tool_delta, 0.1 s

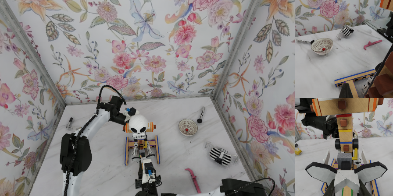R -30 683 265, -19 11 98, 98 10 18, 29. L -45 687 461, 93 30 -19, -22 5 -98, 0. Camera 866, -2 72 70, 100 2 0

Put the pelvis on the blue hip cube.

R497500501495502495472 L497501500499503496500
